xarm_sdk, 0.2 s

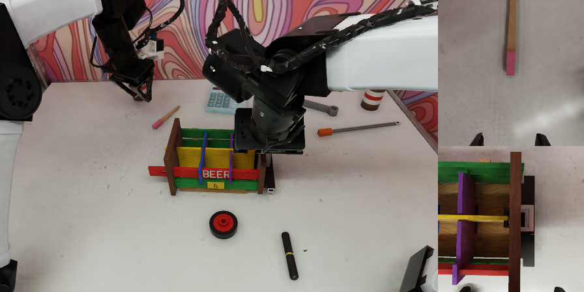R 248 -104 148, 49 -3 -87, -6 -100 1, 55. L 462 166 125, 18 -9 -98, -48 -88 0, 37. Camera -127 -34 495, 74 2 -68, 0 -100 -3
right.set_servo_cartesian([248.2, -103.6, 147.6, 179.6, -29.6, -3.1])
right.set_gripper_position(489)
left.set_servo_cartesian([462.1, 166.0, 125.0, -179.7, -11.6, -29.0])
left.set_gripper_position(329)

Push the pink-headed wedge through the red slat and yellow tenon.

right.set_servo_cartesian([248.2, -103.5, 147.6, 179.6, -29.5, -3.1])
right.set_gripper_position(496)
left.set_servo_cartesian([463.8, 163.5, 115.4, -179.9, -11.7, -29.0])
left.set_gripper_position(340)
